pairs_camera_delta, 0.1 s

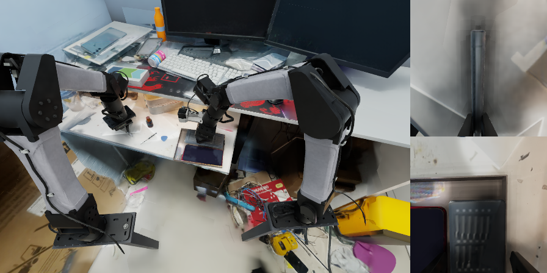R -18 -11 676, -36 50 79, 17 -80 58, 70. L -336 -31 710, -11 53 84, 68 -57 46, 10. Camera 578, 3 -59 -81

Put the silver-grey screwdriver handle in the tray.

R: position x=+0 y=+1 z=+0 rotation rx=-0.3 ry=+0.5 rz=+0.3 grip=+5 | L: position x=+2 y=+1 z=+2 rotation rx=+0.1 ry=+1.0 rz=+0.5 grip=-10
